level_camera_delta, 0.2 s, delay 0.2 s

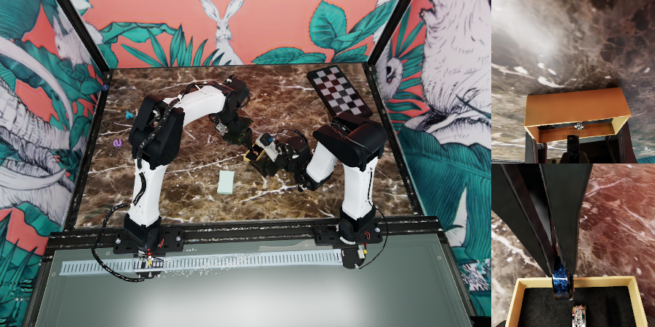R 51 825 471, -74 45 51, 57 0 82, 75. L 17 785 485, 45 87 -19, 56 -11 82, 8. Camera 844, 1 88 47, 100 -1 0

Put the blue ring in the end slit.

R500500500500500500498 L523498521512500491494
